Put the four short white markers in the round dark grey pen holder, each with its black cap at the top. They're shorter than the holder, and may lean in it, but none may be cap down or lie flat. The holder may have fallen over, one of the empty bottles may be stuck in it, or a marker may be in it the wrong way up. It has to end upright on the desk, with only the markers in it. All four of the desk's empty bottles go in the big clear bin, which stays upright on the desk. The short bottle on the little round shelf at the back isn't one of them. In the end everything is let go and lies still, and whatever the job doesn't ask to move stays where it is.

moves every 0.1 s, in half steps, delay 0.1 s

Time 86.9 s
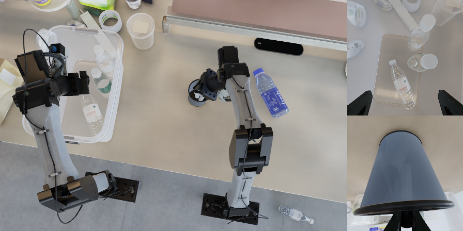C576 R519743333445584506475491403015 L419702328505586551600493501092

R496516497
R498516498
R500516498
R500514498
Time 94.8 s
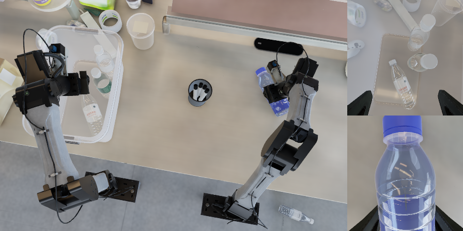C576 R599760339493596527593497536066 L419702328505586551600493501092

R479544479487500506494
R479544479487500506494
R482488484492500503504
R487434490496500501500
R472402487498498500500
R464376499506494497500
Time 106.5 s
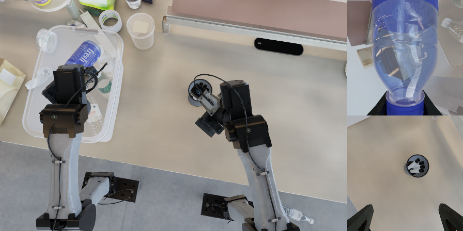C576 R528701305475586544566482573092 L412687314440566545546575453040

L488488487503494506490
L495490491
L497494494
hold
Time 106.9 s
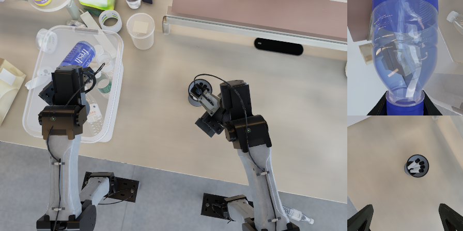C576 R528701305475586544566482573092 L410686312436564543545577454040

hold
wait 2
L477504497491492511490
L455510494483482524490
L446524489458486536490
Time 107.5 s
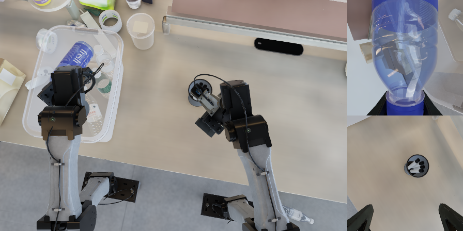C576 R528701305475586544566482573092 L408685311434562541545577455040

L450540488435494543490
L460548487415506543490
L468548488407514542490
L475550491402520539490
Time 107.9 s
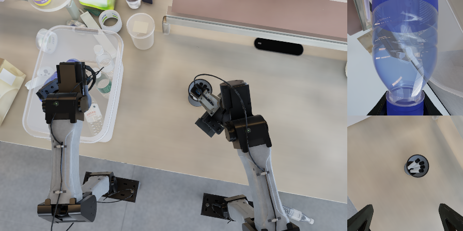C576 R528701305475586544566482573092 L401691309421558520532567433040

L479554495400524535490
L484558498403526531490
L486560502409524526490
L483568506424518520490
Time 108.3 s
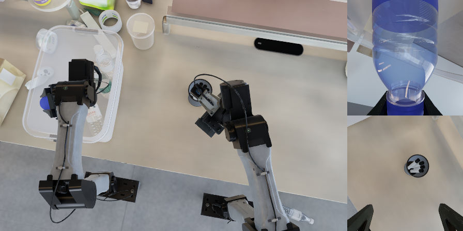C576 R528701305475586544566482573092 L398701307414551502516530406040

L477576513440514516490
L483574510461510511490
L488566504473506508490
L496550499480504505490
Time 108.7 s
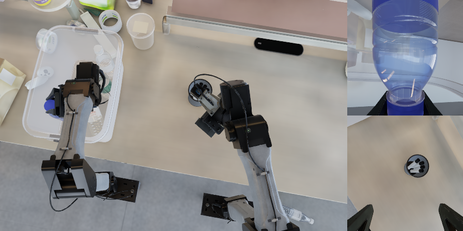C576 R528701305475586544566482573092 L395713307411545495509506401040

L498540498482502504490
L498526498486502504490
L498522500488502502490
L500522500490502499490
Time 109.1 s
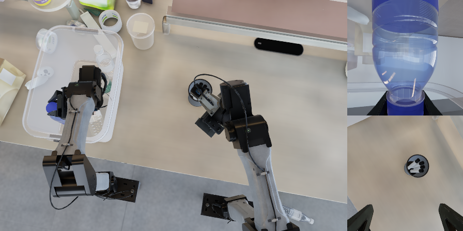C576 R528701305475586544566482573092 L395716307410542494508503400040

L500522500490502497490
L500522500490502497490
L500522500490500497490
L502520500492500497490
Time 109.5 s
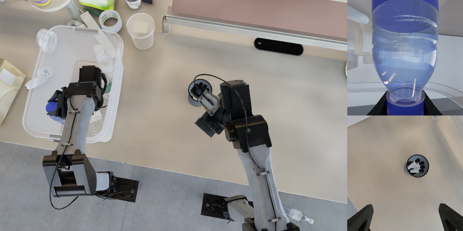C576 R528701305475586544566482573092 L395716307409541494507502400040

L502520500493500495490
L504520499493500495490
L504520498493500495490
L504500501497500494532
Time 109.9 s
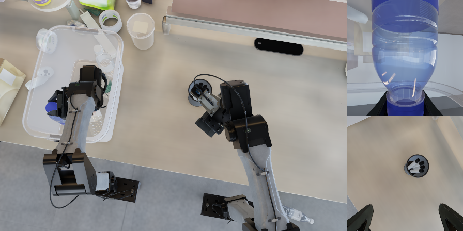C576 R528701305475586544566482573092 L394717307409540494507501400040

L505482505503500494532
L515460510505500493519
L526438517509502495500
L533430522518500496500
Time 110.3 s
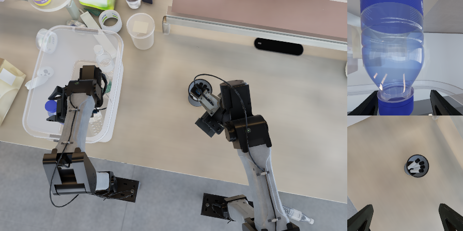C576 R528701305475586544566482573092 L395715306410542491508495400070

L537432521522498495500
L519436522537488491500
L501438522553478489500
L497438527572470481500
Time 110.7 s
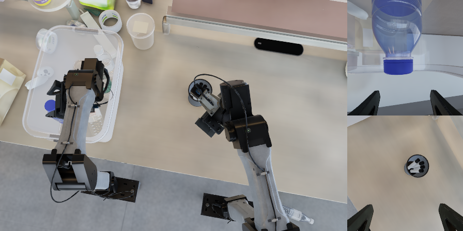C576 R528701305475586544566482573092 L399705308411545492510501400070

L498438531583466475500
L509440535592468464500
L519444536595472455500
L531452538592480446500
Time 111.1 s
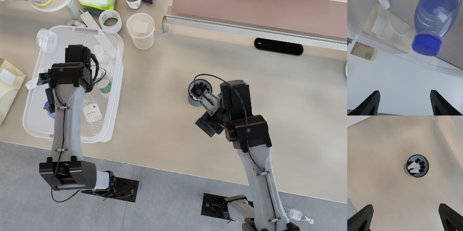C576 R528701305475586544566482573092 L398697312419558498527535410070

L540450543593484440500
L546462542581490437500
L550476544570494434500
L543484539553498445500
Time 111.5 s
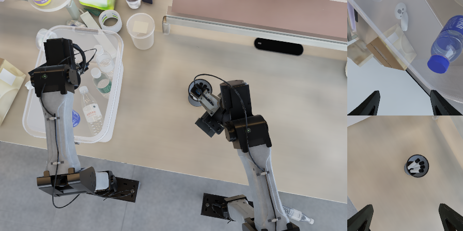C576 R528701305475586544566482573092 L401693319436575518548556433070

L535482534543500456500
L527472523533502472500
L520468514526502485500
L515464508521500491500
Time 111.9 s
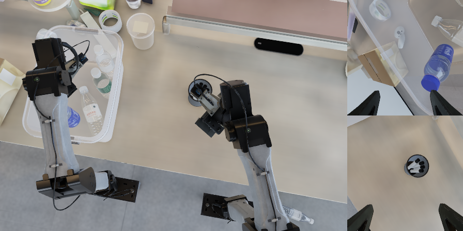C576 R528701305475586544566482573092 L404696323452583527560554441070

L510462503520500495500
L508464501518498496500
L508464501516498496500
L506466501514498498500
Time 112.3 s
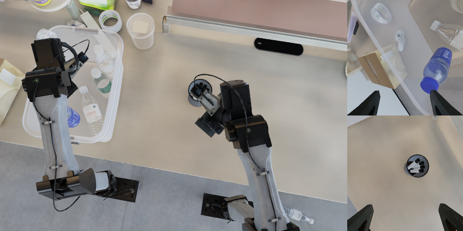C576 R528701305475586544566482573092 L405695324454583530561555442070

L504476499510498499500
L502490500
hold
hold
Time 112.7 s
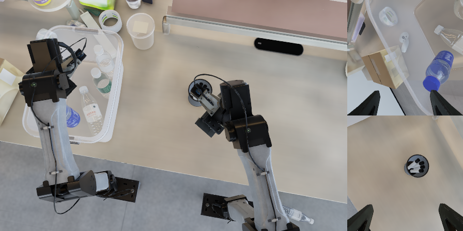C576 R528701305475586544566482573092 L406691324454582535562558446070

hold
hold
hold
L500504500
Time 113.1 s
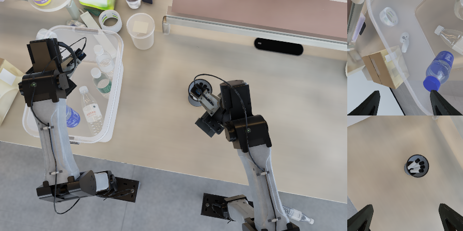C576 R528701305475586544566482573092 L406690324454581535562558447070

L500504500
L500504500
hold
hold
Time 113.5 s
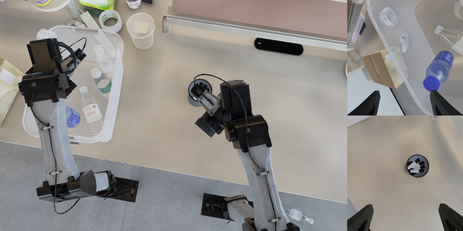C576 R528701305475586544566482573092 L406690324454582535562558447070

hold
hold
hold
hold
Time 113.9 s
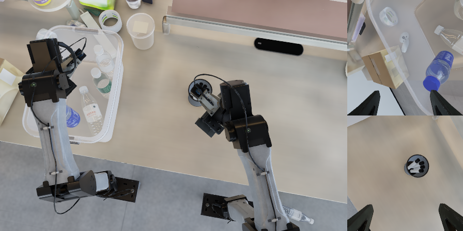C576 R528701305475586544566482573092 L406690324454582535562558447070

L500504500
hold
hold
hold
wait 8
done
